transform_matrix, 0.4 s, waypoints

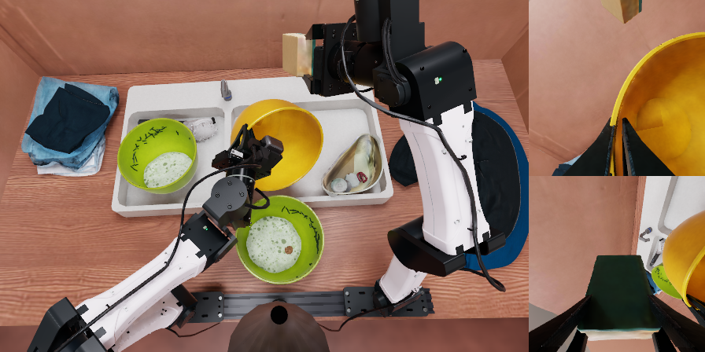R 397 -53 460, 67 48 -57, -66 2 -75, 55. L 331 66 329, 99 -12 0, -9 -74 -67, 6. Camera 3 19 887, 38 2 -93, -3 -100 -4
right matrix: 0.349 -0.658 0.667 0.397 -0.880 0.015 0.476 -0.053 -0.323 -0.753 -0.573 0.460; gripper: 0.055
left matrix: -0.082 -0.090 0.993 0.331 -0.665 -0.737 -0.121 0.066 0.742 -0.670 0.000 0.329; gripper: 0.006

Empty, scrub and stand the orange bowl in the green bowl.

right matrix: 0.425 -0.714 0.557 0.395 -0.823 -0.048 0.566 -0.024 -0.378 -0.699 -0.607 0.438; gripper: 0.014
left matrix: -0.080 -0.098 0.992 0.328 -0.674 -0.728 -0.127 0.065 0.734 -0.679 -0.007 0.321; gripper: 0.000
